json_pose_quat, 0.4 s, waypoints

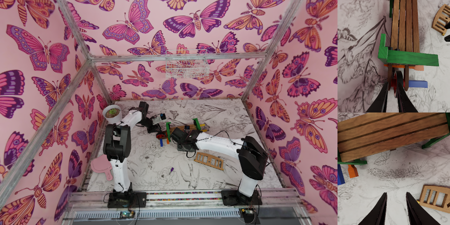R 270 -23 80, 40 0 -92, -9 -100 -3, 38. L 393 136 84, 4 -61 -79, -98 -18 9, 20. Camera -125 71 887, 64 0 -77, -2 -100 -2
{"right": {"position": [0.270, -0.023, 0.080], "rotation": [0.008, -0.978, 0.048, -0.202], "gripper": 0.038}, "left": {"position": [0.393, 0.136, 0.084], "rotation": [0.239, 0.737, -0.593, 0.221], "gripper": 0.020}}

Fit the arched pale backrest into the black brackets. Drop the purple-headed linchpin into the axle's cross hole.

{"right": {"position": [0.236, -0.147, 0.069], "rotation": [0.024, -0.986, 0.148, 0.080], "gripper": 0.039}, "left": {"position": [0.289, 0.098, 0.097], "rotation": [0.109, 0.874, -0.469, 0.067], "gripper": 0.030}}
